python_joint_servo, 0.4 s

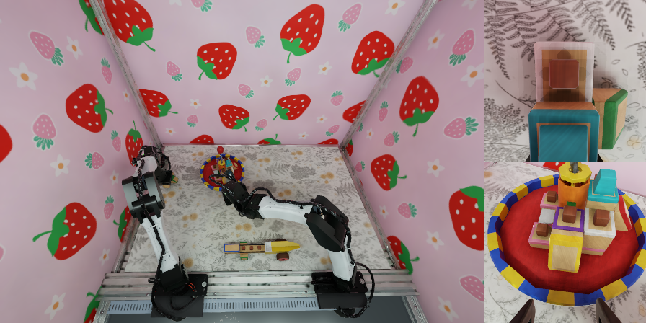R joints 58 119 83 -2 30 18, 365 123 130, 78 31 -54, 40 -91 5, 49. L joints 21 132 104 -53 4 22, 455 460 28, 18 -2 -98, -3 -100 1, 31. Camera -114 86 904, 63 -2 -78, -2 -100 2
right.servo_j([1.005, 2.078, 1.453, -0.042, 0.518, 0.317])
right.gripper.move(0.049)
left.servo_j([0.370, 2.301, 1.818, -0.923, 0.070, 0.382])
left.gripper.move(0.031)

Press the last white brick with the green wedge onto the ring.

right.gripper.move(0.050)
left.servo_j([0.416, 2.009, 1.480, -0.863, 0.160, 0.765])
left.gripper.move(0.000)
